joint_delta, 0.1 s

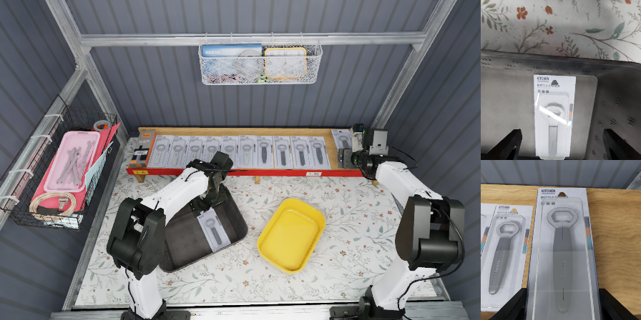R joints -5 102 75 -17 -1 -5, 494 -346 153, 71 -4 -71, -3 -100 3, 67. L joints -28 107 82 -59 -11 -55, 341 157 90, 17 10 -98, 48 -88 -1, 83. Camera -107 54 902, 62 -1 -78, -2 -100 -1

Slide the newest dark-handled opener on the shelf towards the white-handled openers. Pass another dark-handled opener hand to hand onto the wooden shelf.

R502520481542493516487 L510473476523492528501
